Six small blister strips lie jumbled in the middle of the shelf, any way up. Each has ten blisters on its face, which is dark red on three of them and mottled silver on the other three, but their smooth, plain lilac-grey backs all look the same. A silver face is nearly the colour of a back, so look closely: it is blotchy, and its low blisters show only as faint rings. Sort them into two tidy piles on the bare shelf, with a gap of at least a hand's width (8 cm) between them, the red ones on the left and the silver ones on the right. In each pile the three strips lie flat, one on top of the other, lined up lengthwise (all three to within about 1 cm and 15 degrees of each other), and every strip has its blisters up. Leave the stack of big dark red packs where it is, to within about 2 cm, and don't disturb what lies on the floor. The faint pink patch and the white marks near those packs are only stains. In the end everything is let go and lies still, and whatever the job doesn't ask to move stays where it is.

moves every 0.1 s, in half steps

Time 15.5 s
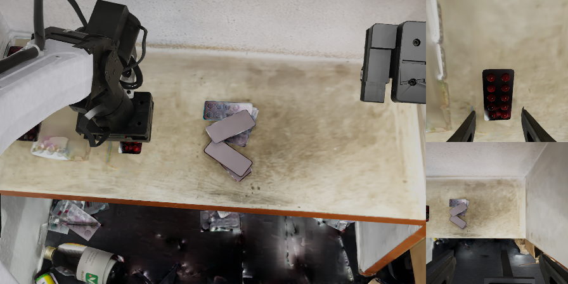C565 R550601314502588548600501494092 L468671332508599512599493492050

L552434521520544495500
L561440518520550495500
L567452513518552495500
L571458511516554495500
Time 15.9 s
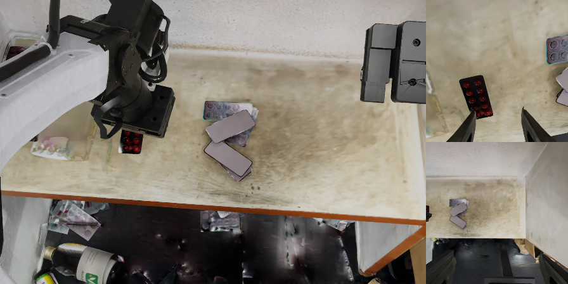C565 R550601314502588548600501494092 L476665334511598517595495469050

L573464511516554495500
L575470511514556493500
L575480509512556493500
L577488509512556495500
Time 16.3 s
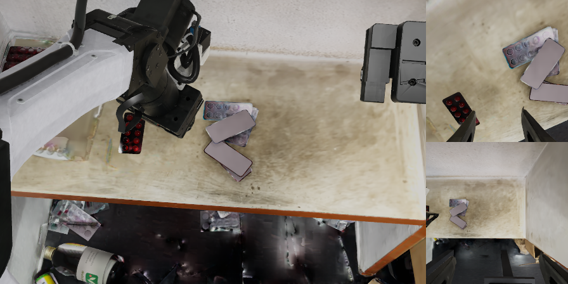C565 R550601314502588548600501494092 L486662335517597519584496446050

L579498509512556495500
L577500509510556495500
L555498508508540493500
L549500509508538493500
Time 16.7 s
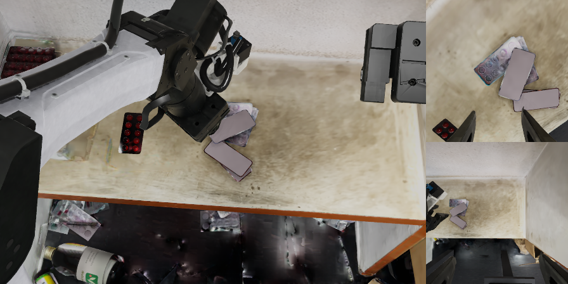C565 R550601314502588548600501494092 L495664335521596519570499428050

L549502507508536493500
L551506507508536493500
L540502503506528494500
L530502504504526494500
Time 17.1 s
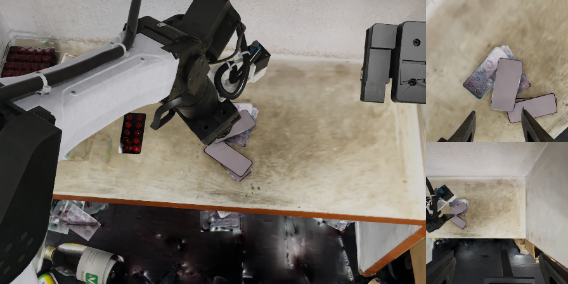C565 R550601314502588548600502494092 L500666335524595518559500420050

L528504506504524494500
L528508506504524494500
L528508504504524494500
L526506504504522494500
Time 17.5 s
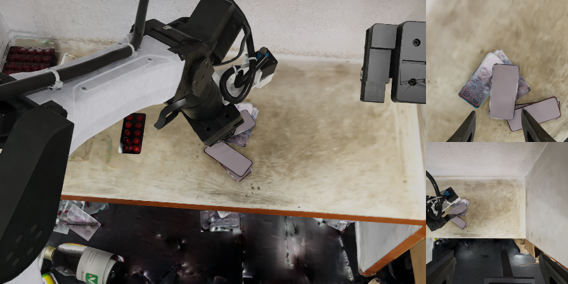C565 R550601314502588548600502494092 L502668336526595517552501415050

L524508502504522494500
L522506502504520494500
L518504499502516494500
L516502497500512496500
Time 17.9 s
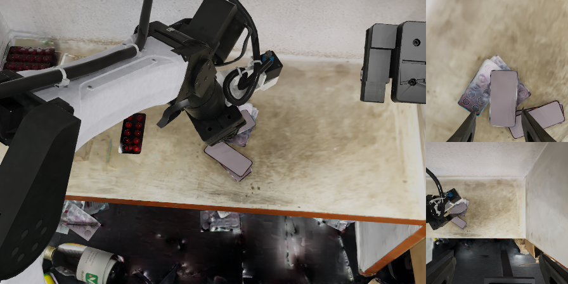C565 R550601314502588548600502494092 L503669337527595518548503412050

L514502495500510496500
L514502497500508496500
L512500497498508496500
L510500497498506496500
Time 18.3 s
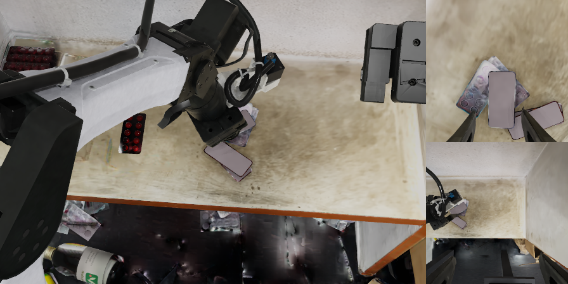C565 R550601314502588548600502494092 L504669336528595517546502411050

L510500499500506496500
L508496499
L506496502
L504496502
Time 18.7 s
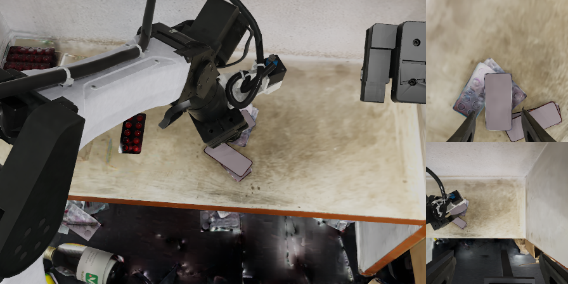C565 R550601314502588548600502494092 L505670336529594516544501410050

L502498502
L502496504
L502498504
L500498502
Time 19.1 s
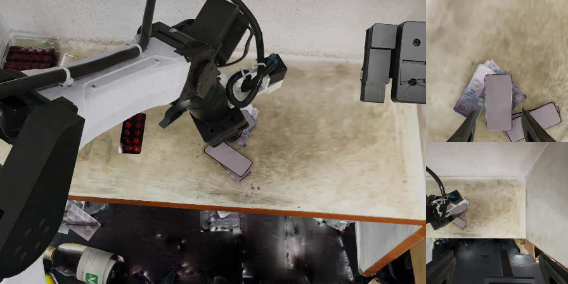C565 R550601314502588548600502494092 L505669336530594516544501410050

hold
hold
L498506500
L498512500500498500500
L496520498
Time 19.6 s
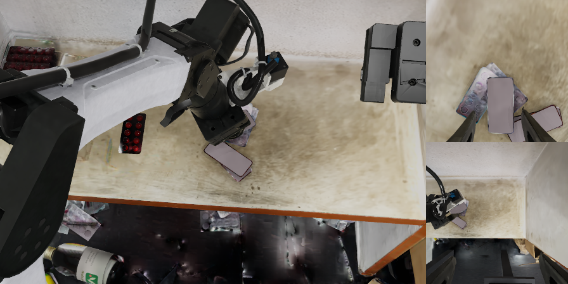C565 R550601314502588548600502494092 L506669337531593518544503410050

L493526492
L489532489494496502500
L487534485492496503500
L485534481490496505500
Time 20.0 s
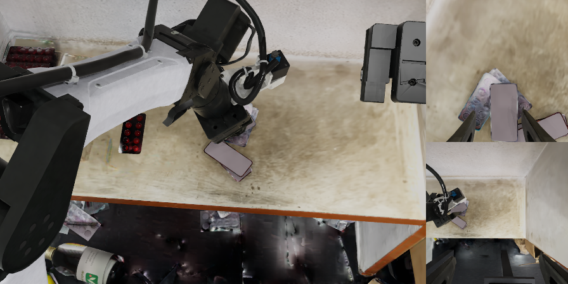C565 R550601314502588548600502494092 L507670339532593519544504410050

L485530479490496505500
L485524481492496505500
L485522481492496505500
L485522481492496505500
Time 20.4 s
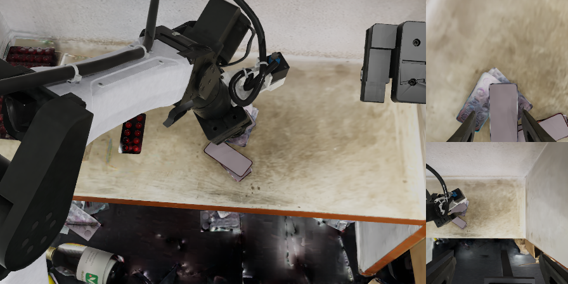C565 R550601314502588548600502494092 L506671338531593518544503410050

L485522481492496505500
L489516485494496502500
L493510492
L496504498
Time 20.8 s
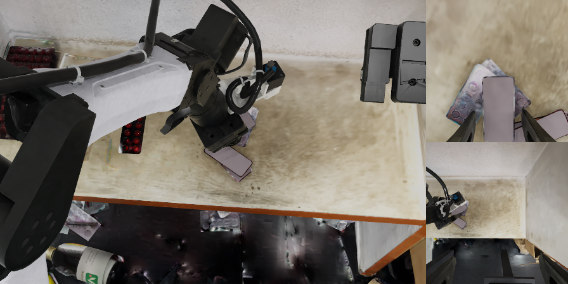C565 R550601314502588548600502494092 L505673336530594516545501411050

hold
hold
L498500500500500500460
L498500500500500500460
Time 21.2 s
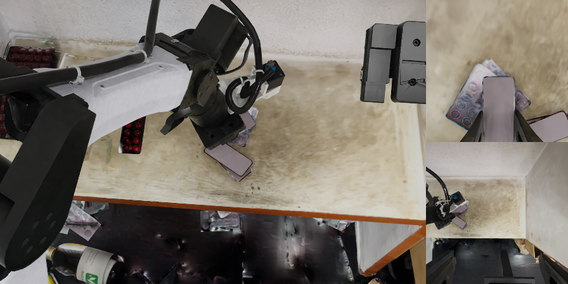C565 R550601314502588548600502494092 L505673336530594516545501411032

L500500500500500500469
L500500500500500500469
L500500500500500500469
hold
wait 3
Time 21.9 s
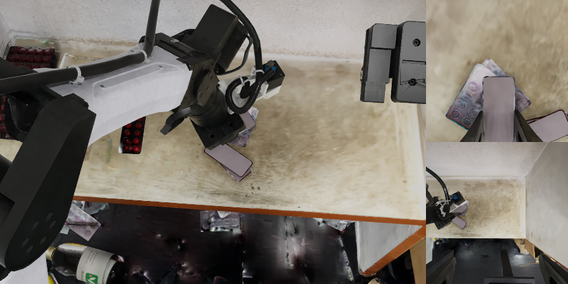C565 R550601314502588548600502494092 L505673336530594516545501411032

R493510509499500512468 L500476500
R485522517498500524468 L500452500
R478534524496500534486 L502440502493492488490
R471538520493498539500 L509428509492484474490
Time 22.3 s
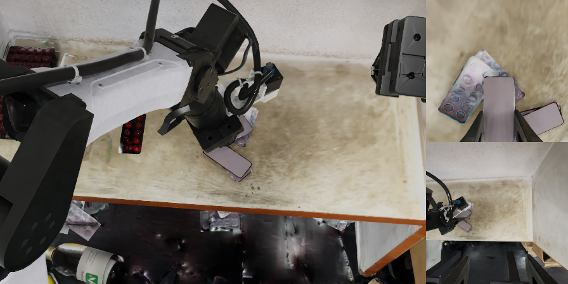C565 R549604317494587548599511492061 L504673333528595510546496412032

R467538518493498543500 L515420515487478463490
R465538520493498545500 L517412517485474459490
R463542519493498545500 L521412515485474455490
R463540519493498545500 L523414510485474455490
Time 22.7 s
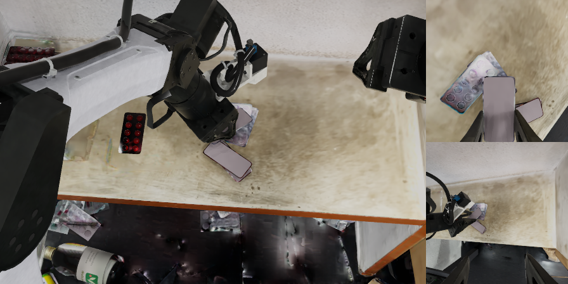C565 R546611321477585547595530492061 L504667333542591505556478420032

R463540517491498545500 L521416507483474455490
R463538517491498547500 L518420503481472455490
R463538517491498547500 L516424501479472455490
R463538517491498547500 L514428497479474455490
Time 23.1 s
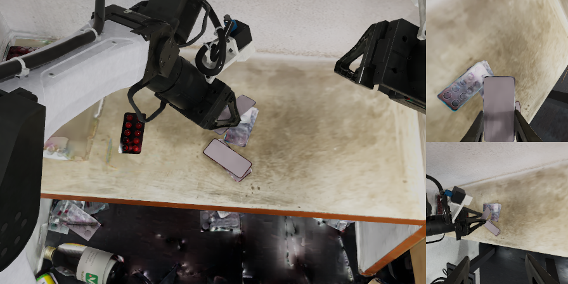C565 R542617325460579545587549491061 L506660334558582503562459433032

R465536514491498547500 L511436491477474455490
R465536514491498547500 L511440489475474458490
R465536514491498547500 L509440487473474458490
R465536512489498547500 L509440487473474458490
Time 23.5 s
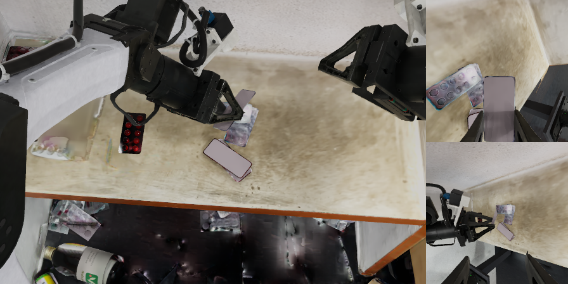C565 R538624329444570545575566490061 L507656334572570503561440449032

R465534510489498547500 L507442487473474458490
R465534510489498547500 L507444487473474458490
R464532508489498549500 L505446486471474458490
R466534506487498549500 L503448486469476460490
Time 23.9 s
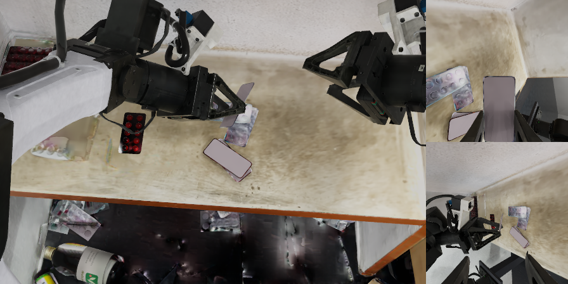C565 R533630333431557544559580490061 L508651334583555508554423465032

R466534504485498549500 L501450486467476460490
R468534504483498547500 L501454486467476460490
R468534502483498547500 L501456484463476460490
R468534502481498547500 L499460484461476461490
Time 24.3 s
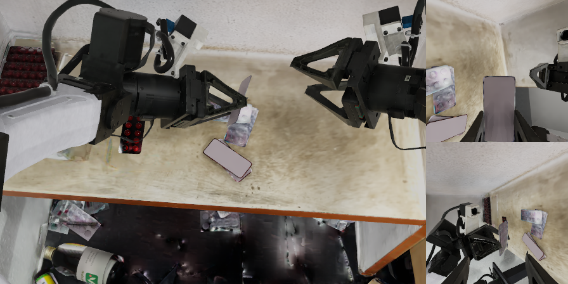C565 R529636337421541545541591491061 L509648333591538514540411480032

R466536498479496548500 L497464486459476463490
R464538494477496548500 L495470488457474463490
R459540491473496548500 L495474490455474463490
R455542487469494548500 L495480492453476463490
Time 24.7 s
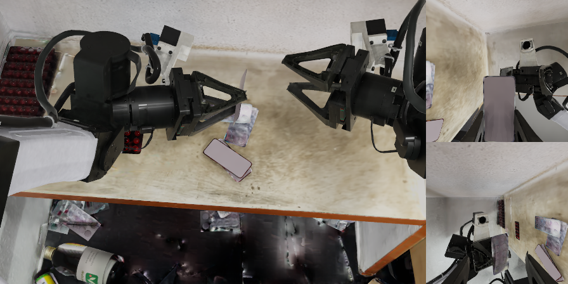C565 R525640340414521546521598495061 L509642332595520523522403493032

R450540479465492549500 L496490494451476465490
R450540475461492547500 L496504498448474468490
R450534477460492535500 L496512504454480479490
R455528483461494521500 L499512508467486488490
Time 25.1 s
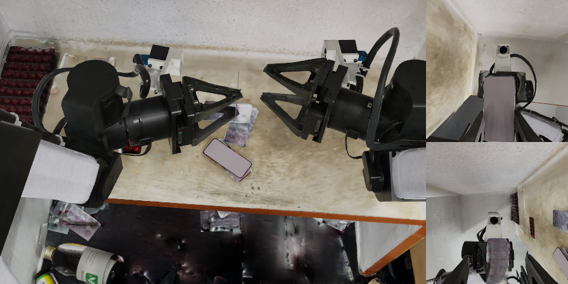C565 R517644339409506542501599488061 L508641332595510529506401513032

R471516490473498510500 L499504508482492495490
R476506498486500505500 L500500506492494499490
R478506502492502503500 L500500506
R476506502 L500500506
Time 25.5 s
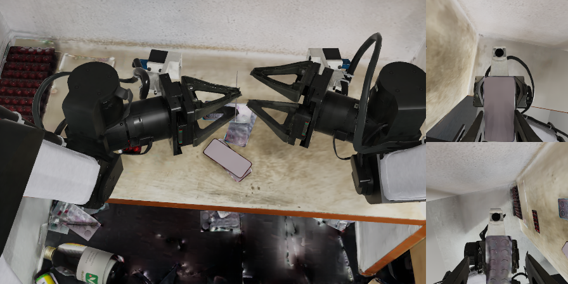C565 R513644337408506540498598481061 L508642332595510531504402518032

R484506501
R484506503
R482506503
R480506503
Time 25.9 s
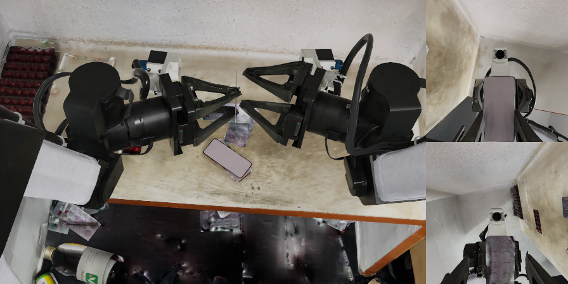C565 R510644337409507540498598480061 L508642333594510532504402519032

R480506503 L502496500
R486506505 L502496500
R492504505 L500496500
R496504506 L500496500
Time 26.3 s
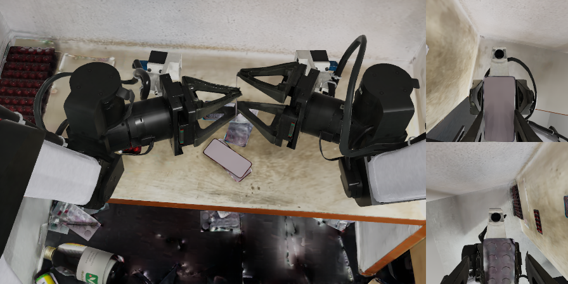C565 R509645337409507540498598479061 L508642333594510532504402519032

R496502504 L500496500
R496502504 L500496500
R496504504 L500496500
R496502504 L500496500
R496500502
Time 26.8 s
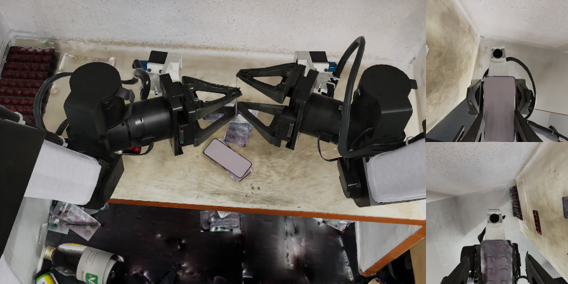C565 R509646338409507541498598479061 L508642333594510532504402519032

R498498502
R498496502
R500496502
hold
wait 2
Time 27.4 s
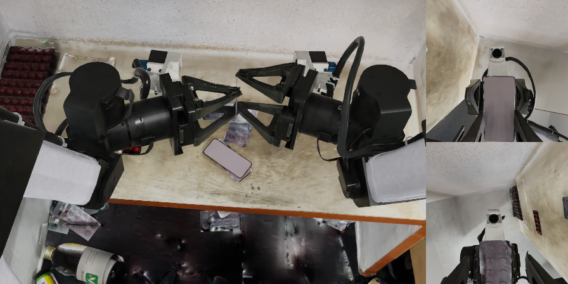C565 R508645338409507541498598479061 L508642333594510532504402519032

hold
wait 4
R500500500502500500460
R500500500502500500460
R500500500502500500462
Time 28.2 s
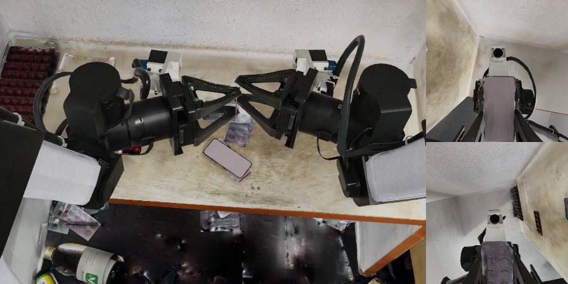C565 R508645338409507541498598479032 L508642333594510532504402519032

R500502500500500500469
R500502500500500500469
R500502500500500500469
hold
hold
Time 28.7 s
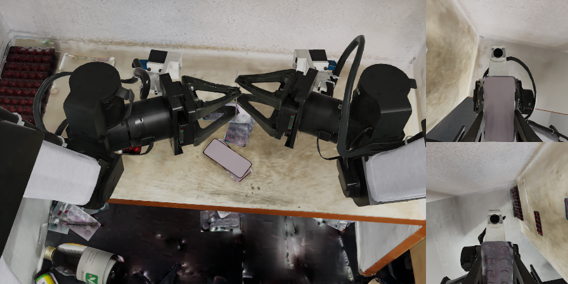C565 R508645338409507541498598480032 L508642333594510532504402519032

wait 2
L500500500500500500519
L500500500500500500519
L500500502500500500516
hold
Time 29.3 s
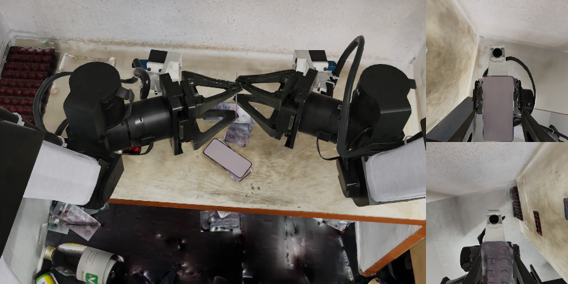C565 R508645338409507541498598479032 L508642333594510532504402519050

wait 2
R512498499 L478500504
R524498498 L456502505
R532500496501498484490 L446504504503502516500
R540504495502496468490 L450506495504508532500
R540482495519492457490 L458486497521514541500
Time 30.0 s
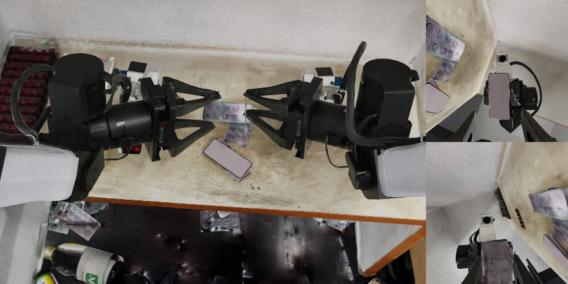C565 R513653336411523538508592461032 L499648332591527531516407533050

R538458503541488453490 L461464511541518541500
R536468506547486451490 L459466519547518543500
R539484509542488447490 L457478521545518545500
R539494511538488445490 L456484525541516549500
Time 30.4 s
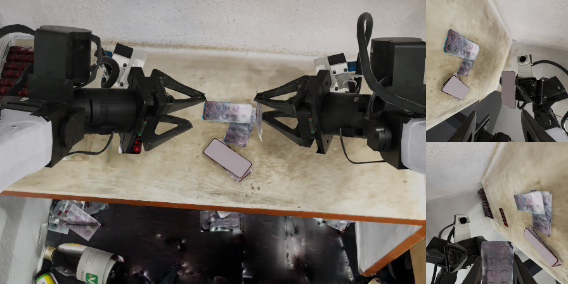C565 R517652334416543533532589467032 L493646331585546525540412525050

R541494515536488445490 L452486529540514551500
R543496515532490444490 L450486532538512552500
R545500515528490444490 L448490532534512552500
R543504513526492444490 L446494530530510552500
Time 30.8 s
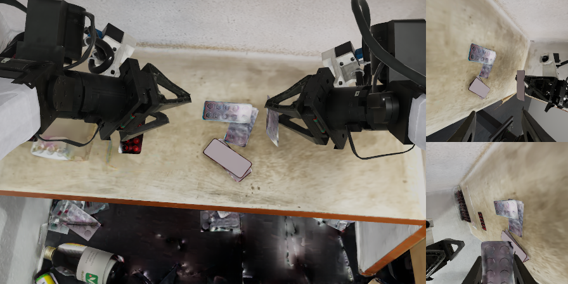C565 R523655335428562531557578474032 L487646331573564524563423513050

R541506513524492444490 L444496530528510554500
R539508507518492445490 L442498530524508554500
R535506508516490443490 L442496528522508555500
R535508508516492443490 L442498526520508555500
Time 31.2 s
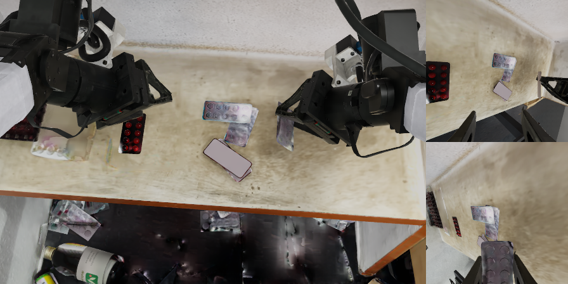C565 R528659335446578531577561480032 L479647333555579527581442505050

R535510508514492443490 L444500524518508555500
R536516506510494443490 L444500524518508557500
R537516508510494443490 L445498522516508557500
R536520506508494443490 L443498520514508557500
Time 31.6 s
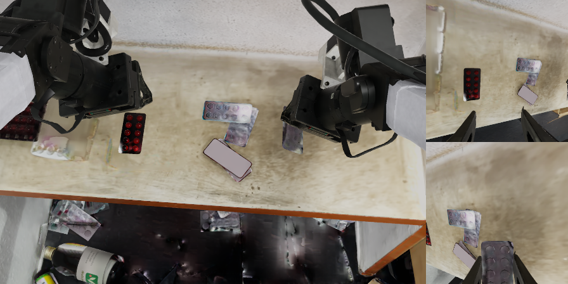C565 R531662335467589532591539486032 L471648335533590530594466498050

R536528504504496444490 L441498520514506557500
R532534502502496444490 L443498520512506555500
R528532502502498448490 L447498518510506551500
R526522502503498456490 L455496517509504541500
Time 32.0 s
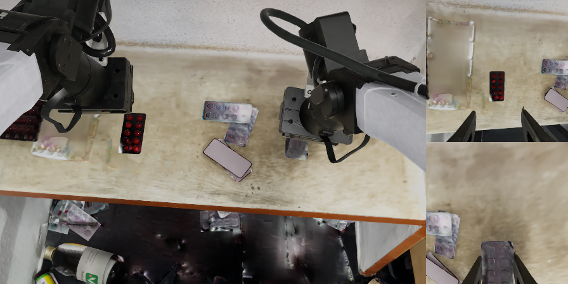C565 R533668335489594532598515490032 L464649336511594534599491493050

R524516504502500472490 L469496516506502528500
R520512505503502482490 L483496511503502516500
R512514503501502490490 L493496511503500510500
R508516501502500494490 L497496508
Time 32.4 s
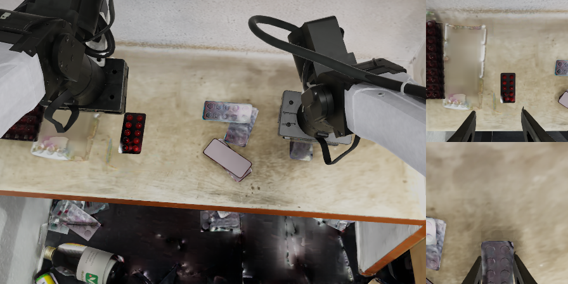C565 R535669336497594533599507490032 L461649336503594535600500492050

R506522498 L499496508
R505526492 L499496508
R509524485496500494490 L501498508
R509522481494500494490 L500502504
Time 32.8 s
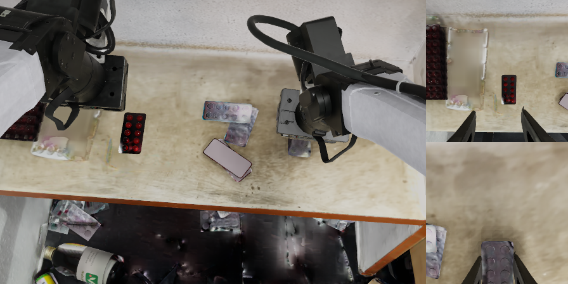C565 R534670337497594535599507490032 L461647337502593537600501493050

R509520481494500494490 L500504502
R509518481494500494490 L500506500
R509518481494498496490 L500504500
R507516481494498496490
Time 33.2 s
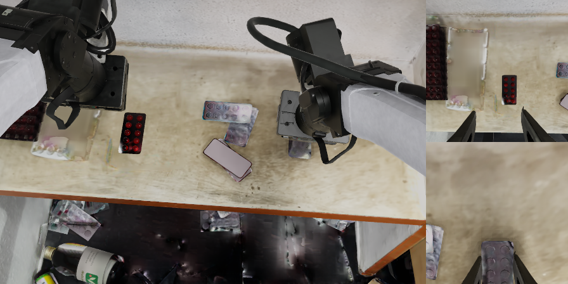C565 R535671337498594534599506490032 L461648337502593536600501493050

R507514483496498496490
R505508492
R502504494
hold
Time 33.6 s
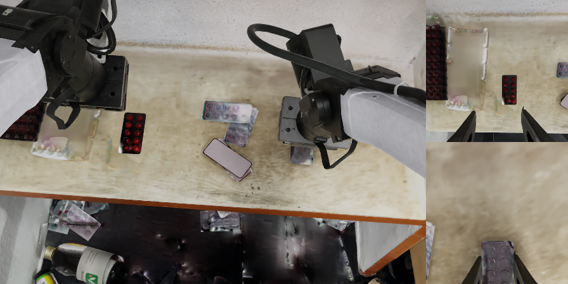C565 R535673335499595533599505490032 L461648337502593536600501493050

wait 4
R500498502500500500519
R500498502500500500519
R500498502500500500516
hold
